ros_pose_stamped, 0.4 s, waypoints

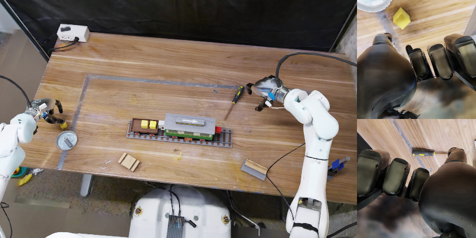R 597 -246 179, 3 20 -98, -94 -34 -9, 58, tips 30 -124 247, 32 -196 248, 32 -137 144, 51 -142 133, 63 -144 118. L 514 534 72, 4 -14 -99, 86 51 -4, 33, tips -43 144 235, -43 186 235, -17 148 143, 1 156 132, 19 161 122. Camera 32 1 1135, 43 4 -90, 9 -100 0
right_pose: {position: {x: 0.5972, y: -0.2460, z: 0.1793}, orientation: {x: -0.817, y: 0.568, z: 0.048, w: 0.091}}
right_gripper: {position: 0.0581}
right_thumb: {thumb_x: 0.0298, thumb_y: -0.1244, thumb_z: 0.2468}
right_index: {index_x: 0.0321, index_y: -0.1956, index_z: 0.2477}
right_middle: {middle_x: 0.0316, middle_y: -0.1374, middle_z: 0.1436}
right_ring: {ring_x: 0.0509, ring_y: -0.1416, ring_z: 0.1326}
right_little: {little_x: 0.0626, little_y: -0.1438, little_z: 0.1184}
left_pose: {position: {x: 0.5137, y: 0.5345, z: 0.0722}, orientation: {x: 0.491, y: 0.868, z: -0.054, w: 0.052}}
left_gripper: {position: 0.0332}
left_thumb: {thumb_x: -0.0430, thumb_y: 0.1438, thumb_z: 0.2352}
left_index: {index_x: -0.0427, index_y: 0.1864, index_z: 0.2352}
left_middle: {middle_x: -0.0171, middle_y: 0.1482, middle_z: 0.1431}
left_ring: {ring_x: 0.0007, ring_y: 0.1559, ring_z: 0.1321}
left_little: {little_x: 0.0187, little_y: 0.1607, little_z: 0.1221}

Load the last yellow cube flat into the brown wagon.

right_pose: {position: {x: 0.5972, y: -0.2461, z: 0.1793}, orientation: {x: -0.816, y: 0.569, z: 0.047, w: 0.090}}
right_gripper: {position: 0.0597}
right_thumb: {thumb_x: 0.0301, thumb_y: -0.1251, thumb_z: 0.2467}
right_index: {index_x: 0.0322, index_y: -0.1952, index_z: 0.2476}
left_pose: {position: {x: 0.5052, y: 0.5497, z: 0.0200}, orientation: {x: 0.495, y: 0.866, z: -0.055, w: 0.048}}
left_gripper: {position: 0.0356}
left_thumb: {thumb_x: -0.0427, thumb_y: 0.1446, thumb_z: 0.2350}
left_index: {index_x: -0.0424, index_y: 0.1856, index_z: 0.2350}
